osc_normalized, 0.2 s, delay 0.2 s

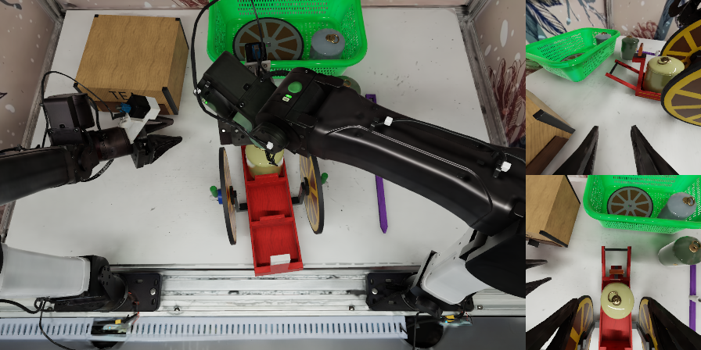R 292 7 189, 54 9 -84, 13 -99 -2, 87. L 316 193 95, 42 -81 -41, -89 -46 -1, 40. Camera -1 0 700, 34 0 -94, 0 -100 0

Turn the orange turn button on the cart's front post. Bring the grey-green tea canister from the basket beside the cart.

[0.099, -0.276, 0.000, 0.014, -0.025, 0.168, -1.00, 0.045, -0.168, 0.188, 0.213, 0.111, -0.117, 0.30]
